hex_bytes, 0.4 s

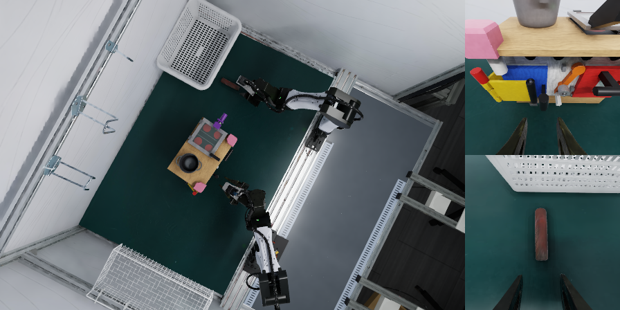R 59 1330 353, -61 71 35, 49 0 87, 43. L -30 1246 -60, -78 35 52, 56 1 83, 35. Camera 1378, 0 100 4, 100 0 0

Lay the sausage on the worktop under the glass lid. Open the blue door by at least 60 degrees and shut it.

8018057FE80080080086980B80080180280A7F69BD
